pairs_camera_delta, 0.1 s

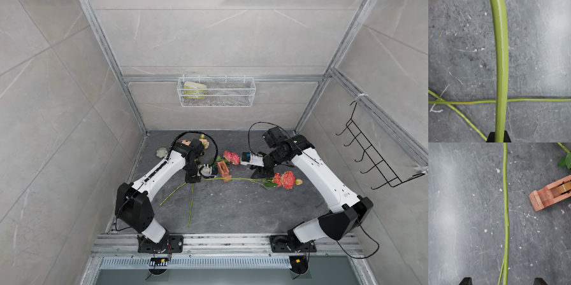R 174 133 716, -50 54 68, 6 -76 65, 46. L -82 186 798, 17 64 75, -2 76 -65, 4. Camera 889, 0 -65 -76

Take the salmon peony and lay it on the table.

R: position x=-6 y=+7 z=+12 rotation rx=+0.2 ry=-0.1 rz=+0.0 grip=-1 | L: position x=+4 y=-3 z=-1 rotation rx=-0.4 ry=+1.5 rz=-0.6 grip=-4
